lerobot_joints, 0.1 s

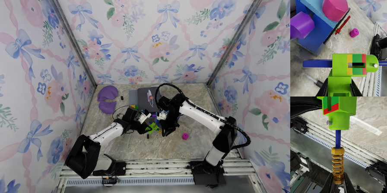R joints 46 102 95 -89 -28 23, 151 -36 199, -42 26 -87, 27 -88 -39, 17. L joints -29 77 40 -14 41 2, 223 53 127, 8 -81 -59, -74 -44 51, 30. Camera -116 85 900, 62 -1 -78, -1 -100 0
{"right_j1.pos": 45.7, "right_j2.pos": 101.8, "right_j3.pos": 94.7, "right_j4.pos": -89.5, "right_j5.pos": -28.1, "right_j6.pos": 22.9, "right_grip.pos": 19, "left_j1.pos": -29.4, "left_j2.pos": 77.4, "left_j3.pos": 39.5, "left_j4.pos": -13.7, "left_j5.pos": 41.3, "left_j6.pos": 1.7, "left_grip.pos": 32}

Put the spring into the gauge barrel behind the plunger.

{"right_j1.pos": 45.3, "right_j2.pos": 104.9, "right_j3.pos": 96.2, "right_j4.pos": -88.9, "right_j5.pos": -28.0, "right_j6.pos": 22.3, "right_grip.pos": 2, "left_j1.pos": -29.4, "left_j2.pos": 77.4, "left_j3.pos": 39.5, "left_j4.pos": -13.7, "left_j5.pos": 41.3, "left_j6.pos": 1.7, "left_grip.pos": 18}
